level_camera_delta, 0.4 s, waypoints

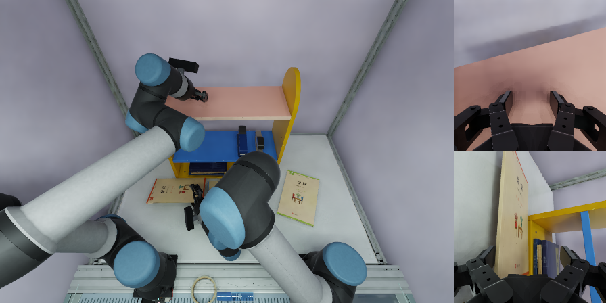R -160 818 434, -48 41 78, 0 -88 47, 84. L -121 460 651, 23 73 64, 94 0 -34, 50. Camera 898, -1 77 64, 100 1 0

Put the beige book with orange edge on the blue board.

R508503501500500500501 L500507500499500501499
